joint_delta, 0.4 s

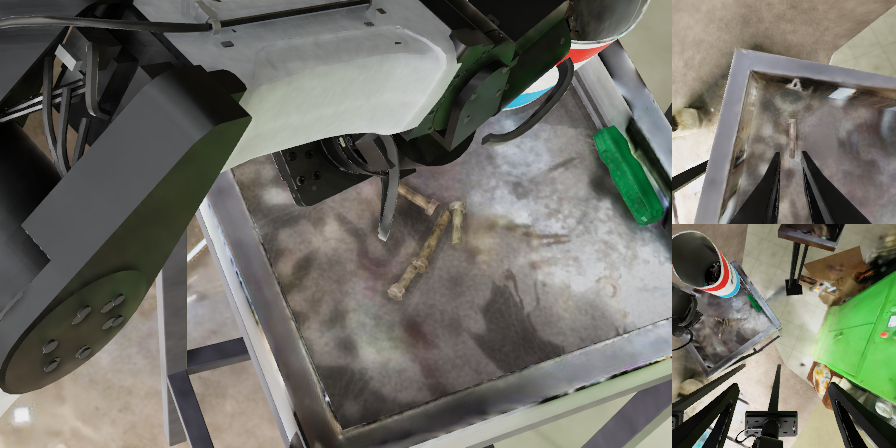R joints -12 76 98 -83 -6 -12, 276 -270 302, 48 0 -88, 2 -100 1, 95. L joints -31 126 93 -51 -31 -77, 419 79 31, 35 40 -85, 74 -68 -2, 24. Camera -7 16 692, 49 3 -87, 27 -96 12

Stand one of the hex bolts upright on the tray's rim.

L505497458572505513499
